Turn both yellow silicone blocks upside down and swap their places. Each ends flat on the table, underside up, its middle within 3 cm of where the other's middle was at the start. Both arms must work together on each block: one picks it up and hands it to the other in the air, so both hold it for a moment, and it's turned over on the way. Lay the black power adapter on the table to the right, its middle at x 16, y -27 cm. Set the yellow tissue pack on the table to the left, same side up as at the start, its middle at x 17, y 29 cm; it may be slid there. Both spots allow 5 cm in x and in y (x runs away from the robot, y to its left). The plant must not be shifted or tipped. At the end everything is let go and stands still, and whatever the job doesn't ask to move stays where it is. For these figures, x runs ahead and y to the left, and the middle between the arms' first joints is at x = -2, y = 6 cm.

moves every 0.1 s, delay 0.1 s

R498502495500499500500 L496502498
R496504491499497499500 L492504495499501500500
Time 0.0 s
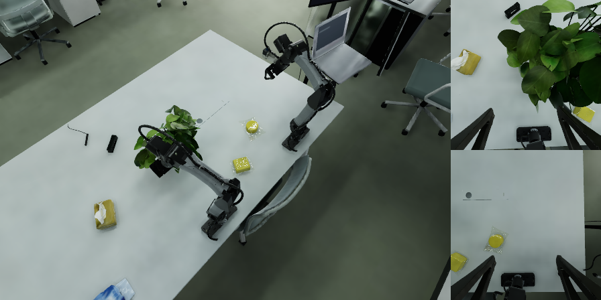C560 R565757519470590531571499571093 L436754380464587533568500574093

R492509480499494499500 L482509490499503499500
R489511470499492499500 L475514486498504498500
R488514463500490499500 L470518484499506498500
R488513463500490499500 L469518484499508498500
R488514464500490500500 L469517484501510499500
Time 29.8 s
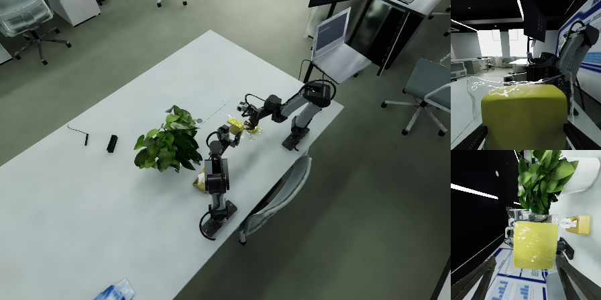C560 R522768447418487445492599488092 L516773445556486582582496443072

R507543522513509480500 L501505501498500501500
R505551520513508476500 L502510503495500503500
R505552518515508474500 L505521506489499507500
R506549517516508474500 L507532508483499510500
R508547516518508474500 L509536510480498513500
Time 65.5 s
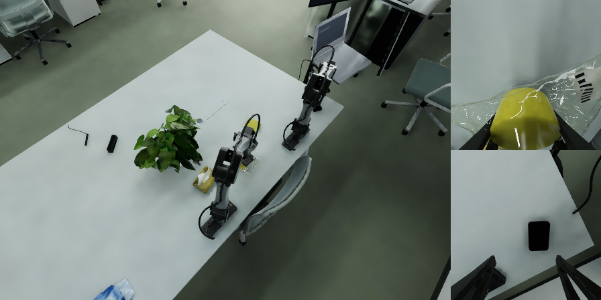C560 R638806522502598518598495519092 L523822416502600503573501432064

R524516501499503489500 L499497497
R522514502499503490500 L499497499
R521512501499503491500 L500497501
R519513500498503492500 L500497502
R517513499498503492500 L500497502
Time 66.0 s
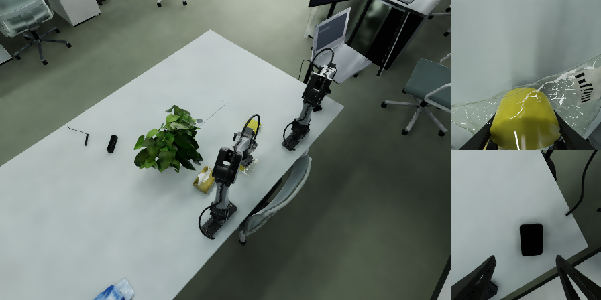C560 R642810523507598521598490518092 L523822414501600501574500432064

R515514499497503493500 L501498502
R514513498497503493500 L501498502
R514509499497503493500
R513507498497503493500
R513505498497503494500
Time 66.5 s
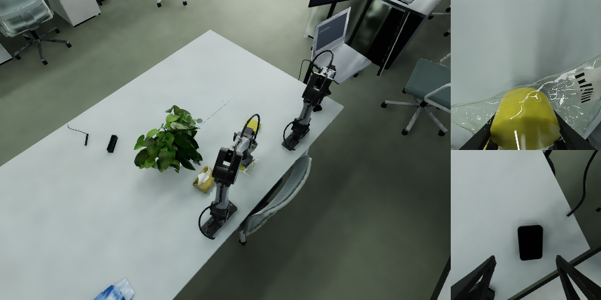C560 R643813524508597521598488518092 L523821415501600501574500432064

R513505497497503494500
R513505497497503494500
R512505497497503494500
R510505497497503495500
R508503497498502496500
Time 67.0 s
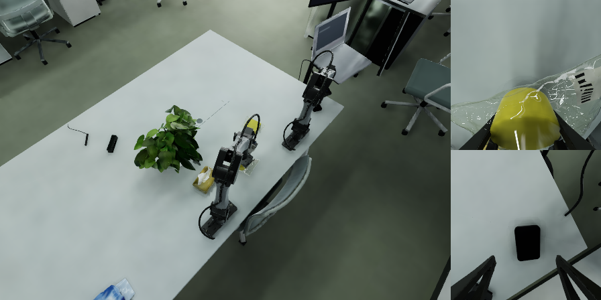C560 R644813524510597520597486518092 L523821415501600501574500432064

R505501498499502498500
R503500499
hold
hold
hold
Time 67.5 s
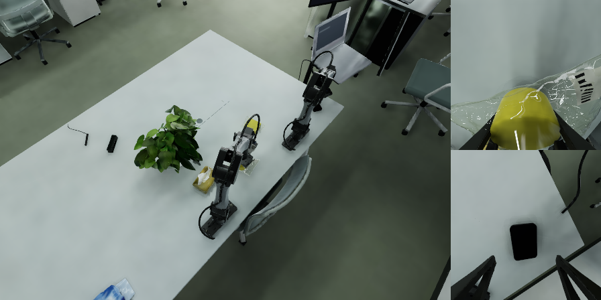C560 R646814523513597519597483517092 L523821415501600501574500432064

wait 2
R502504498498500501500 L501503501
R504508496497500501500 L501505501
R506518494493498503500 L501511502
R507524494490496504500 L501516501
R505529497489494506500 L500518499
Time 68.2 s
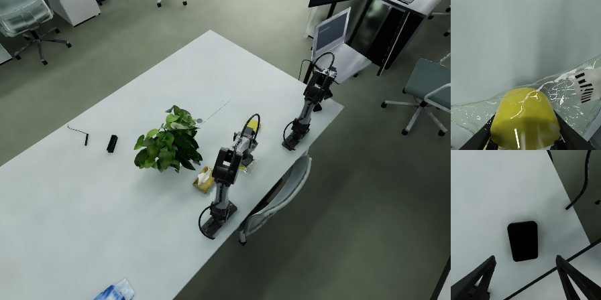C560 R647818521511599513598487515092 L523821416502600504574501432064

R504527502490493506500 L499519496497500501500
R504518506493494504500 L498518494496500502500
R503513508496495503500 L498516494496500502500
R502507506498496502500 L498514493496500502500
R501503506499496501500 L498513493496500502500
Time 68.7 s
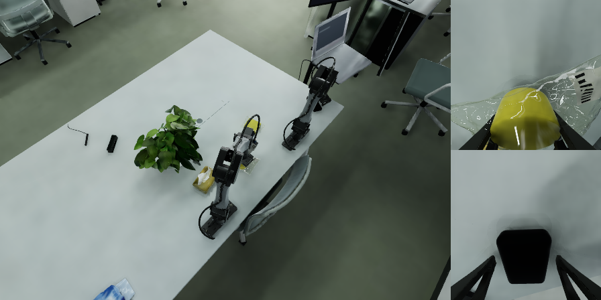C560 R648829520502600500598498520092 L524823417502600505574502432064

R501499505500497500500 L498513492495500502500
R500499504500497500500 L497513492495500502500
R500499503500497500494 L498511493496500502530
R500499503500497500494 L499507495497500501530
R500499503500497501488 L500502498499500500519
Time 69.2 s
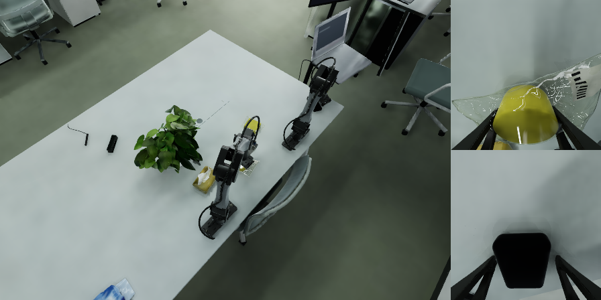C560 R648830521502600500598498521089 L523826416501600502574501432083

R499498503499497501488 L499501499
R499499502499498501488 L499501499
R498499500499498501488
R498499498499499501488
R498499499500500501488
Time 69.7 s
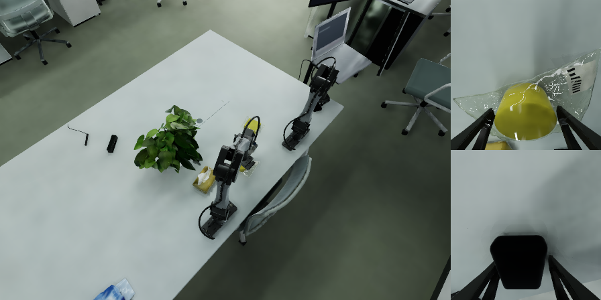C560 R649830521502600500597498522067 L523826416501600502573501432092

R499499499500500500488
R499499500500500500488
R499499501500500500488
R500499501501500500494
R500499500500500500494
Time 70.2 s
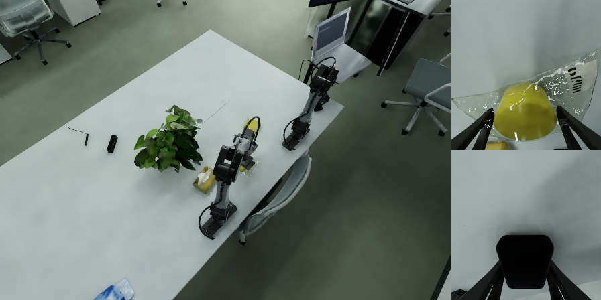C560 R648830521502600499597499523058 L523826416501600502573501432092

R499495501500500500494 L500493500503501499500
R499490501500500500504 L501486500505500498500
R499479501 L501468501509500497500
R500469502 L502449505513500495500
R500470502 L501445504511500496500
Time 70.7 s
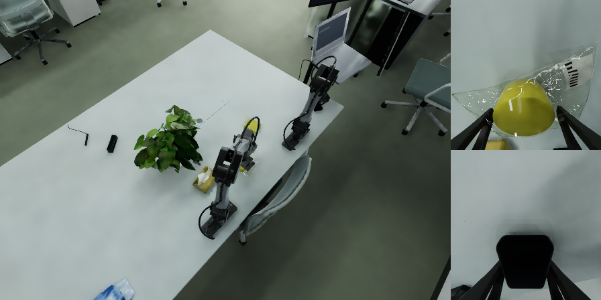C560 R648828521501600497597500523058 L523823415502600505574502432092

R499475501 L500453501507500497500
R498483500 L500464500
R498488499 L500471499
R499488501 L500473499
R501488503503500498500 L500474500
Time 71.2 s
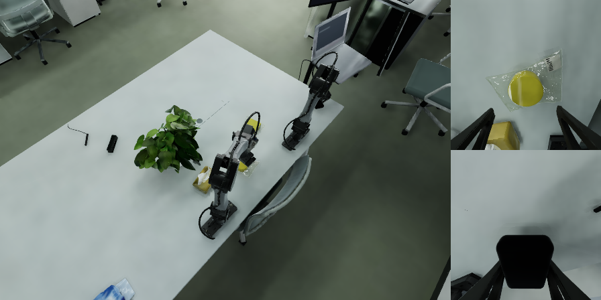C560 R648823520500600497597501523058 L523811415504599511574504432092

R501489504503500498500 L500475501503500499500
R502489504503500498500 L500476501503500499500
R502490504503501498500 L500476501503500499500
R502490504503501498500 L500476501504500499500
R502491504503500498500 L501477501504500499500
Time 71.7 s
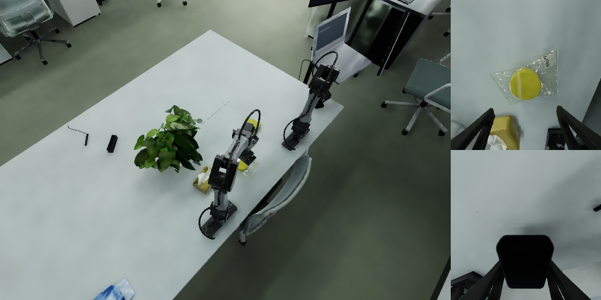C560 R648822520500600497597501523058 L523807415504599510574504432092

R501492504503500498500 L501479502504500498500
R501495503 L501482503504500498500
R500498501 L501484503504500498500
L501485503504500499500
L501485503504500499500
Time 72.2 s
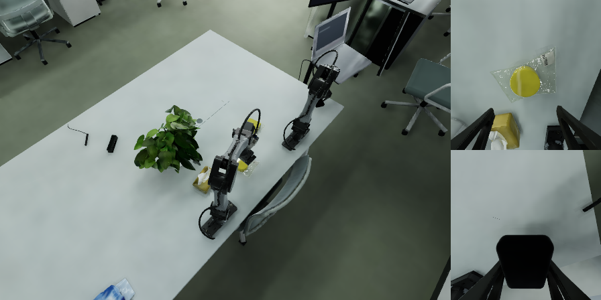C560 R648820521502600499597498523058 L523805414504599510574504432092

L502485504504500498500
L501487504504500498500
L501492502
L500497500
hold
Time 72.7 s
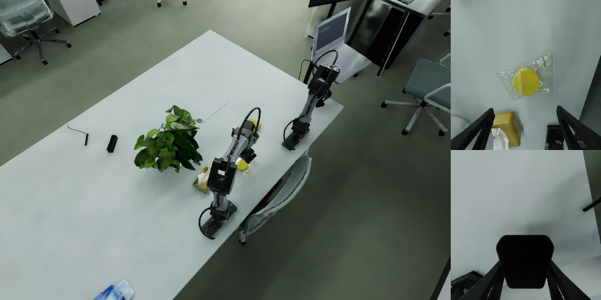C560 R648820521502600499597498523058 L523801415506599514574505433092

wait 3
R495499499
R491497497
R479494493500501500500
R469493487
R460495482497502502500
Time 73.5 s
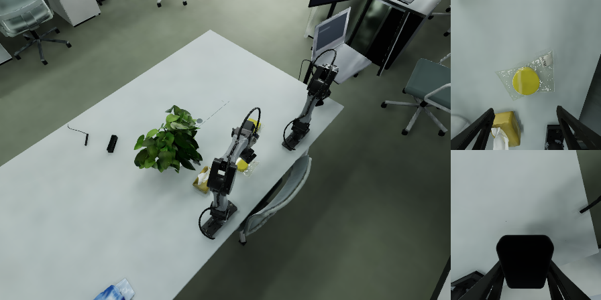C560 R645817522503600502597496523058 L523801415505599513574505433092

R458497479496503502500
R458501478496504501500
R458503477496504501500
R460504477496505500500
R462505477495505500500
